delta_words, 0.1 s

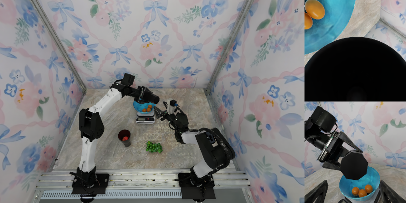R 50 666 506, -61 -9 78, 75 24 62, 83. L -19 673 581, 84 53 13, 31 -66 68, 69. Camera 885, 0 78 63, 100 0 0

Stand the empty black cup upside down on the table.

R down 1 away 1 tipaway 0 open 1 L down 2 tipnear 1 close 41
